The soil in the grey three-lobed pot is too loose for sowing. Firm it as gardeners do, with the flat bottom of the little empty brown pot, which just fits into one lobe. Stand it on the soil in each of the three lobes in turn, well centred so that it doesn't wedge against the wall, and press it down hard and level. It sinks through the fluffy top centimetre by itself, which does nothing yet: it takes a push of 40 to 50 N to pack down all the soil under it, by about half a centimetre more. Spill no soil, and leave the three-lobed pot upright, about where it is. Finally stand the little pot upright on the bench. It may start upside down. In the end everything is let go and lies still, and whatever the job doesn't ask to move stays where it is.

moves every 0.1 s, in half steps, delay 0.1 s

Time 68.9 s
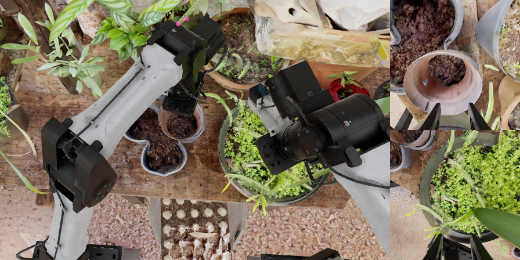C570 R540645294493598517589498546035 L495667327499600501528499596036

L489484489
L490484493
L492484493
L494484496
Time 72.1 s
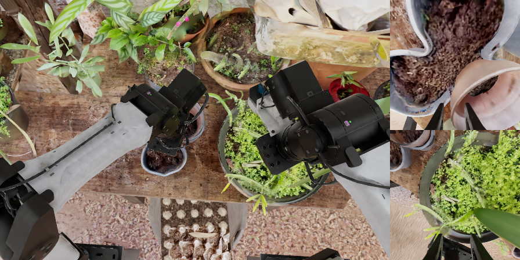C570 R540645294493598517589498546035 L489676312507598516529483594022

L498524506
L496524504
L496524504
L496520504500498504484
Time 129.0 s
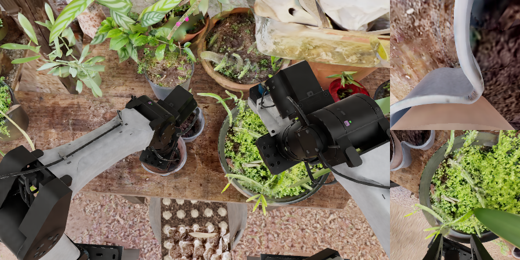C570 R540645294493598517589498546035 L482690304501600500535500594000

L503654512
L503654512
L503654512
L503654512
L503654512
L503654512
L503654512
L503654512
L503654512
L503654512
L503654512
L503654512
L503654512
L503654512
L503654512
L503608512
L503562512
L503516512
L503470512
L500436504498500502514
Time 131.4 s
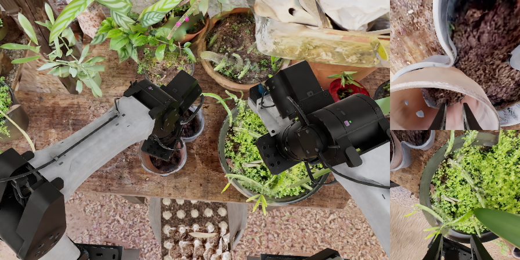C570 R540645294493598517589498546035 L484678307502600501535498594029

L480422473494500506500
L480452473494500506500
L485468479496500504500
L489474487
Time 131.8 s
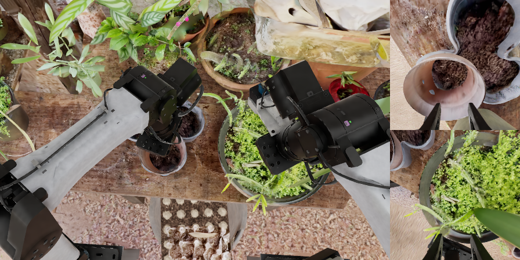C570 R540645294493598517589498546035 L483669305500600499535501594036

L493474491
L494474494
L494474496
L496478498
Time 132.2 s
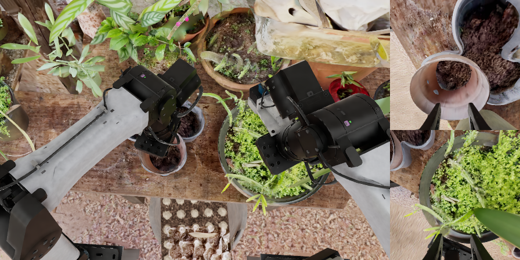C570 R540645294493598517589498546035 L482668304499600498535502594036

L496486498
L498496498
hold
hold
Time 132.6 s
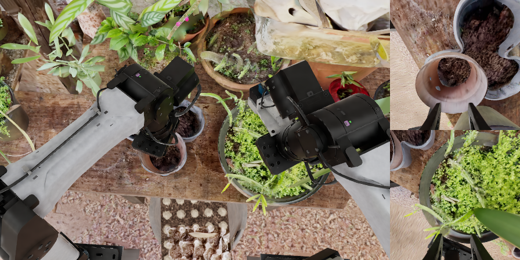C570 R540645294493598517589498546035 L482665304500600499535501594036

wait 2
L483502459514500495500
L464500415529500488500
L462504409533500488500
L480504444533498486500
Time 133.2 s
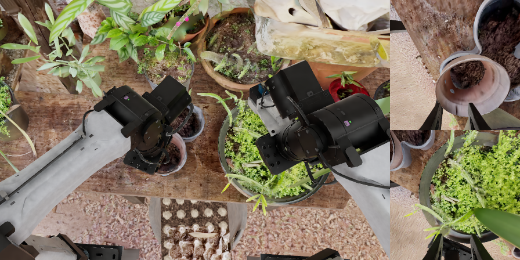C570 R540645294493598517589498546035 L477666293502600503537496593036

L504542502523494492500
L510582527512492499500
L514586533508494501500
L516576533508496501500
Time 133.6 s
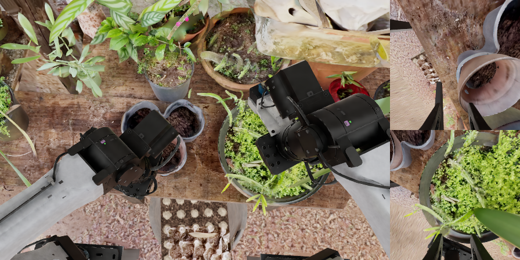C570 R540645294493598517589498546035 L475671288506599513536486592036

L514550529508496499500
L512534525506498498500
L507522519506498500480
L501520514504498502480
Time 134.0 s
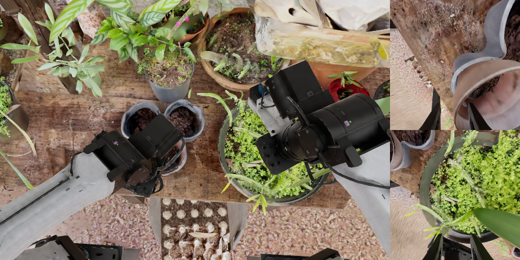C570 R540645294493598517589498546035 L477677291507599515536484592032

L497520510502498502489
L495520508
L494520506
L494520506
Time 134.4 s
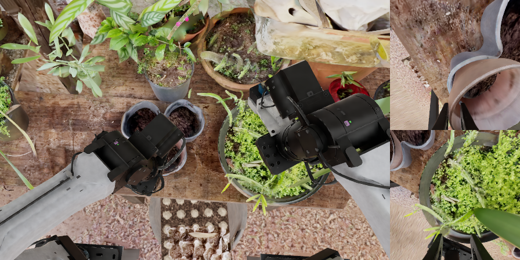C570 R540645294493598517589498546035 L478677292508598516536482592017

L494516506500498504484
L498508506500498502484
L500500504
hold
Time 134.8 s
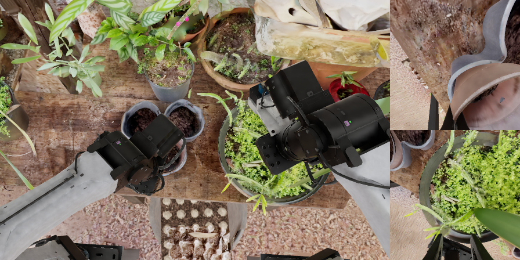C570 R540645294493598517589498546035 L478679292507598516535483592003

L498498502
L498496502
L498468502
L498440502
L498412502
L496398500
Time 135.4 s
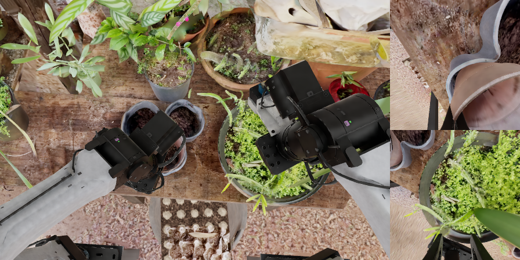C570 R540645294493598517589498546035 L478675293507598516535483592003

L454420499
L412444498
L378470500496502504498
L372482497496508502498
